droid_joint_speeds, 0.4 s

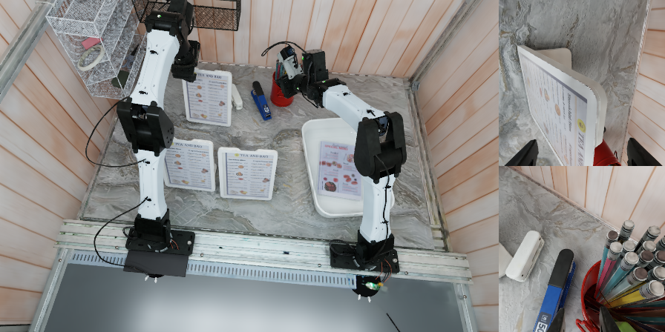R joints 24 125 101 -12 -13 -10, 547 -26 153, 63 52 -57, 64 -77 0, 27. L joints -4 127 142 -83 0 -92, 492 263 227, 36 -2 -93, 93 -5 36, 68. Camera -188 38 921, 46 2 -89, 8 -100 2

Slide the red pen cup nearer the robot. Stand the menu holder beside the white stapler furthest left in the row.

[0.01, 0.29, 0.23, 0.06, 0.01, 0.01, 0.72, -0.01, 0.05, -0.24, 0.21, -0.01, -0.01, 0.28]
